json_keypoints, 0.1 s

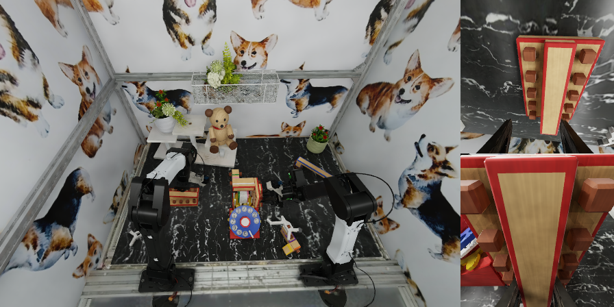R 306 -84 65, 0 96 -27, 100 0 1, 31. L 370 282 86, 8 20 -98, -100 1 -8, 50. Camera -130 71 884, 65 -2 -76, -3 -100 0
{"right": {"points": [305.7, -199.4, 97.6, 280.1, -84.0, 64.9, 331.3, -83.8, 65.4]}, "left": {"points": [360.0, 257.9, 202.8, 335.4, 282.3, 82.7, 404.9, 281.4, 88.5]}}

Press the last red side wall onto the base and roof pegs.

{"right": {"points": [305.7, -199.4, 97.6, 295.7, -83.9, 65.1, 315.7, -83.9, 65.2]}, "left": {"points": [351.7, 268.3, 192.5, 317.3, 299.6, 76.6, 386.4, 299.2, 76.6]}}
